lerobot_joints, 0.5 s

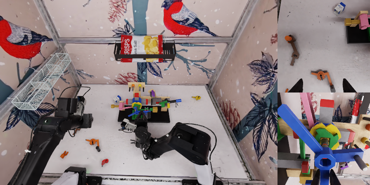R joints 62 114 47 69 62 -95, 336 4 153, 100 0 1, -1 7 100, 14. L joints -3 54 59 -58 -2 -3, 249 293 216, 60 -1 -80, 0 -100 1, 59. Camera -120 -6 802, 70 4 -72, 3 -100 -2
{"right_j1.pos": 61.9, "right_j2.pos": 114.5, "right_j3.pos": 46.8, "right_j4.pos": 68.8, "right_j5.pos": 61.7, "right_j6.pos": -95.3, "right_grip.pos": 15, "left_j1.pos": -2.8, "left_j2.pos": 53.5, "left_j3.pos": 59.1, "left_j4.pos": -57.8, "left_j5.pos": -1.5, "left_j6.pos": -3.1, "left_grip.pos": 65}

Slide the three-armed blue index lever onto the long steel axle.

{"right_j1.pos": 61.8, "right_j2.pos": 114.5, "right_j3.pos": 47.5, "right_j4.pos": 68.2, "right_j5.pos": 61.4, "right_j6.pos": -95.3, "right_grip.pos": 0, "left_j1.pos": -2.8, "left_j2.pos": 53.5, "left_j3.pos": 59.1, "left_j4.pos": -57.8, "left_j5.pos": -1.5, "left_j6.pos": -3.1, "left_grip.pos": 65}
